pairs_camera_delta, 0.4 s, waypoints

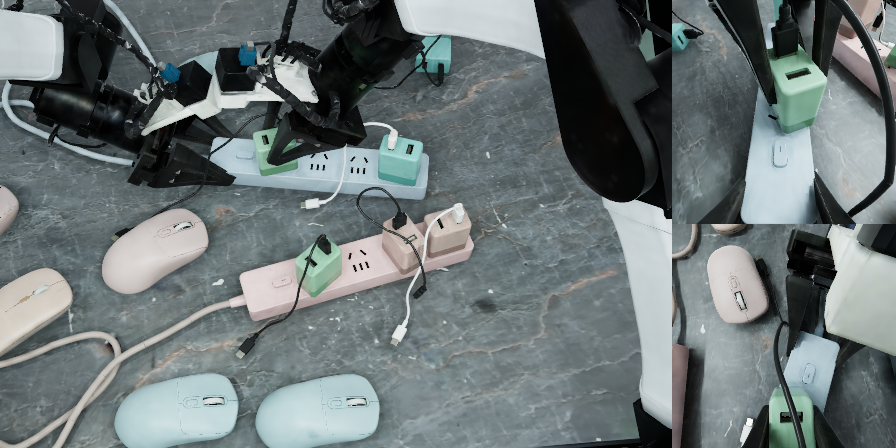R -60 -82 807, -61 52 60, -23 -84 49, 25. L -118 -68 856, 87 33 35, -13 86 -50, 44. Camera 724, 0 -50 -87

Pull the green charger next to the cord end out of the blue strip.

R: position x=-6 y=-18 z=-23 rotation rx=+2.3 ry=-0.8 rz=+0.6 grip=-25 | L: position x=-6 y=+6 z=+9 rotation rx=-0.2 ry=-3.0 rz=+1.5 grip=-44
